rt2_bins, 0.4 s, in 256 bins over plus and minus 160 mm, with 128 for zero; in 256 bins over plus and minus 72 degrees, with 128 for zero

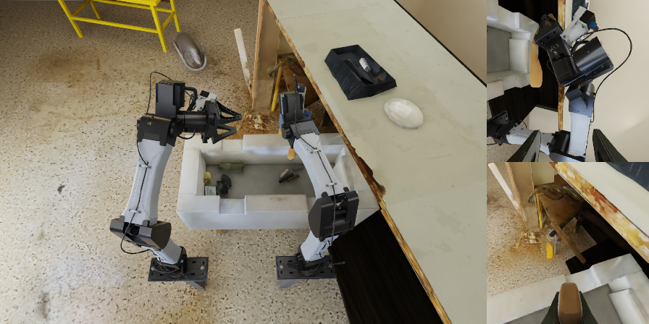R 474 -209 486, 77 -34 -54, -32 -94 14, 14. L 309 15 632, 19 -94 -29, 11 -28 96, 52. Camera -149 -1 1181, 52 -1 -86, -1 -100 0

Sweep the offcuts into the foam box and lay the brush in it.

0 117 163 50 111 128 103 255 128 128 128 128 128 128 109
